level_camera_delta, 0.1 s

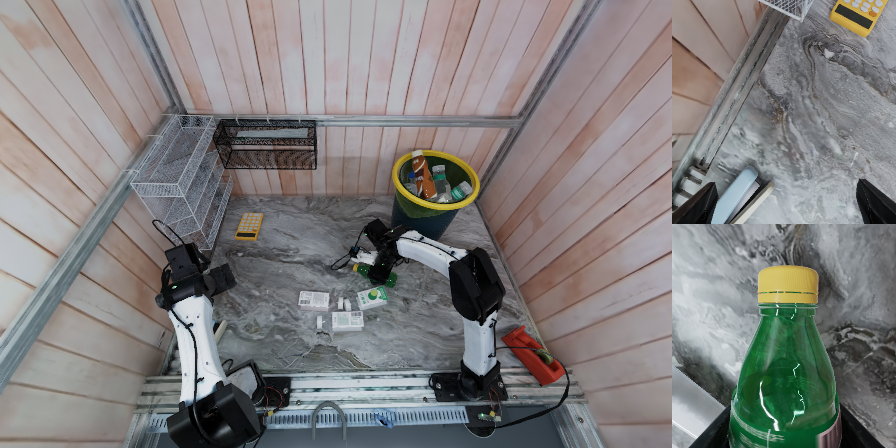R 153 858 454, -11 99 5, 41 0 91, 61. L -349 714 344, -24 85 48, 88 -2 47, 90. Camera 895, 1 78 62, 100 -1 0

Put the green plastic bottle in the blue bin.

R502498499499501500460 L500500500500500500501
